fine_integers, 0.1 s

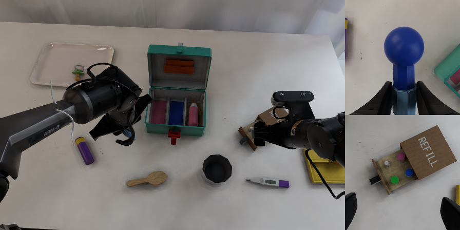R 291 -240 126, 43 2 -90, 4 -100 0, 96. L 303 149 110, 15 13 -98, 67 -74 0, 26. Camera 6 10 693, 50 2 -87, 5 -100 1
29056,-24025,12589,-30545,-667,-6898,9595,30290,14931,11040,-28528,-10991,-2881,2570

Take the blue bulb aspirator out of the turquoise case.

29057,-24027,12590,-30546,-669,-6900,9642,29306,15789,7676,-27976,-13203,-2640,0
